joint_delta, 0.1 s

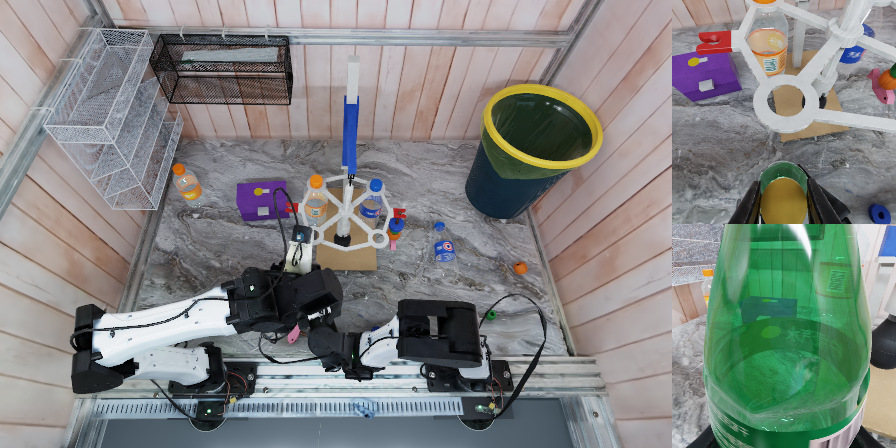R joints 85 114 41 61 65 10, 188 79 115, 94 33 -8, 33 -94 0, 58. L joints -73 70 67 -58 -44 -51, 185 77 239, 76 -14 -64, -19 -98 0, 28. Camera -130 20 947, 50 -1 -86, -1 -100 1

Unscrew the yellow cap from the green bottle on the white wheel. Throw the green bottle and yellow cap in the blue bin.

R500500500500500500494 L500500500500500500493
